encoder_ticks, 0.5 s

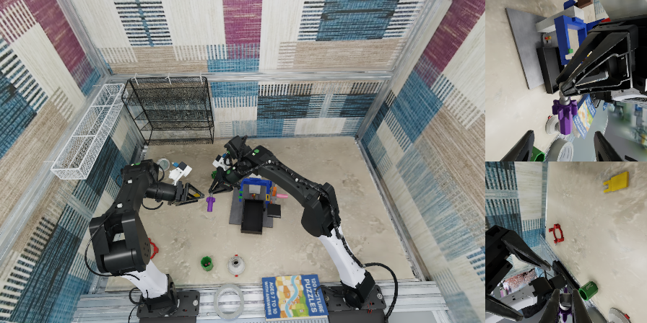R joints 42 137 133 -56 -44 40, 333 158 180, -21 76 -61, 13 -60 -79, 11. L joints 9 96 75 -78 59 27, 297 208 195, 6 -85 -52, -25 -52 82, 56. Camera -112 48 915, 62 0 -79, -3 -100 -2
2526,3602,3559,1406,1545,2505,11,2156,3139,2904,1166,2720,2358,56

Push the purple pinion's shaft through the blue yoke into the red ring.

2527,3591,3549,1419,1546,2503,0,2156,3139,2904,1166,2720,2358,56
